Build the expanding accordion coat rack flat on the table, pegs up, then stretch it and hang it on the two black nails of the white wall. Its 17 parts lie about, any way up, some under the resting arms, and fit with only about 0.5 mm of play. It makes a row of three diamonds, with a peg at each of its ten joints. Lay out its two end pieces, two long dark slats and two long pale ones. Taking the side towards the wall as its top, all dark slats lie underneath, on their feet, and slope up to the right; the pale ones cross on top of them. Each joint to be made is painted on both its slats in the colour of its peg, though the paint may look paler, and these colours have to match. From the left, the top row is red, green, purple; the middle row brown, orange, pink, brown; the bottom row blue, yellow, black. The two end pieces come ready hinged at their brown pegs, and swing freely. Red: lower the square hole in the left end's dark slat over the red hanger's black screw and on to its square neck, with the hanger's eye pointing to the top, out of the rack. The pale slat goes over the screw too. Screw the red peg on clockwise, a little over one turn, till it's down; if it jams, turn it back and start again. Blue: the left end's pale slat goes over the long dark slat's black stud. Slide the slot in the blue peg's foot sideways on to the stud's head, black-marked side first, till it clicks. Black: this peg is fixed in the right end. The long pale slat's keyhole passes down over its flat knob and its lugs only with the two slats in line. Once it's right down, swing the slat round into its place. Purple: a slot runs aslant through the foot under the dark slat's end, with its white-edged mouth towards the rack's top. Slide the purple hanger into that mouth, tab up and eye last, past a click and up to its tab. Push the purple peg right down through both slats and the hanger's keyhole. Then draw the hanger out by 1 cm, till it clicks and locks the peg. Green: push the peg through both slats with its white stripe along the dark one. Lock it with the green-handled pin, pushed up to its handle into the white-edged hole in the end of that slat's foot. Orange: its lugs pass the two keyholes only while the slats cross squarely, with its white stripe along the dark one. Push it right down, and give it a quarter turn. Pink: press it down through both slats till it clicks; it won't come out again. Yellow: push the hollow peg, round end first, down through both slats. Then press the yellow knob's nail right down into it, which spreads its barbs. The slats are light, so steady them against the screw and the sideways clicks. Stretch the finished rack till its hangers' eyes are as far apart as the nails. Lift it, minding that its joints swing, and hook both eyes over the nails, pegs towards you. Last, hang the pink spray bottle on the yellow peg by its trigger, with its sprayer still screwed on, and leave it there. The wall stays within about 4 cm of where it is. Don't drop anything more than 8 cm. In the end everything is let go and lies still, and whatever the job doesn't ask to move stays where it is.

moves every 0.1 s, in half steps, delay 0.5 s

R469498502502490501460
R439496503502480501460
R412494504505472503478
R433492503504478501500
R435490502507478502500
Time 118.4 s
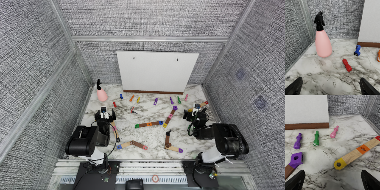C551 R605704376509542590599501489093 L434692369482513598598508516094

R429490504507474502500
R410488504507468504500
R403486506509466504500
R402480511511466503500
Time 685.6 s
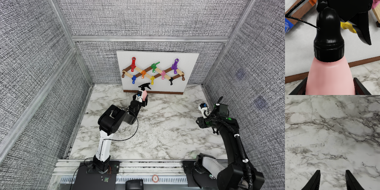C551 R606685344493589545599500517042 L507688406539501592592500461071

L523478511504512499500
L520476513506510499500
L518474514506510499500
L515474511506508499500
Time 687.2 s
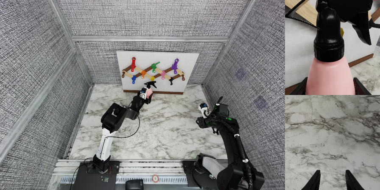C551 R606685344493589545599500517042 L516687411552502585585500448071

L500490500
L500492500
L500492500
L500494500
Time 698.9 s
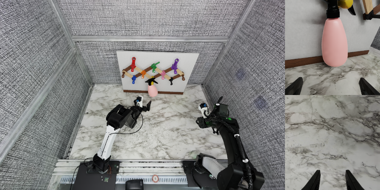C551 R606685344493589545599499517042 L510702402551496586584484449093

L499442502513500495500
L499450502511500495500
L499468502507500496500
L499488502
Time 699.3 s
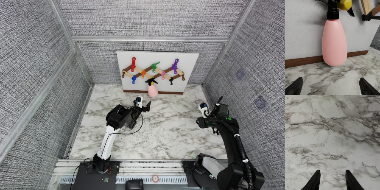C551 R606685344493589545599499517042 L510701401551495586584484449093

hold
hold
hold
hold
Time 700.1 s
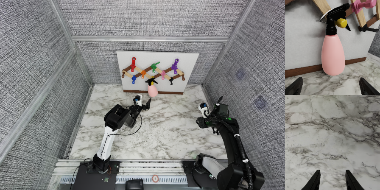C551 R606685344493589545599499517042 L510694402550489586584484448093

hold
hold
hold
hold
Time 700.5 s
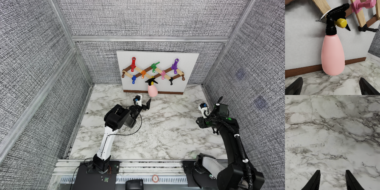C551 R606685344493589545599499517042 L510694402551489585584484448093

L500504500
L500504500
L500504500
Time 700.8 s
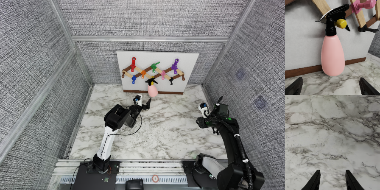C551 R606685344493589545599499517042 L510693402551488585584484448093

done
